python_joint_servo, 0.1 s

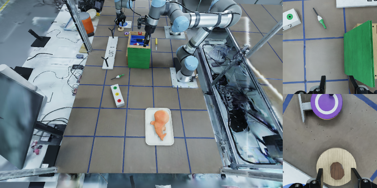R joints 78 -55 85 -122 -90 -136, 702 -391 55, 0 0 -100, 83 56 0, 46. L joints -76 -68 -107 -83 87 17, 413 325 371, 22 0 -98, -3 -100 -1, 40. Camera 455 1131 1014, -2 -48 -87, -100 -1 3
right.servo_j([1.357, -0.951, 1.482, -2.134, -1.571, -2.377])
right.gripper.move(0.046)
left.servo_j([-1.324, -1.193, -1.862, -1.446, 1.510, 0.291])
left.gripper.move(0.040)

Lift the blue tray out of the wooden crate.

right.servo_j([1.357, -1.037, 1.398, -1.971, -1.571, -2.377])
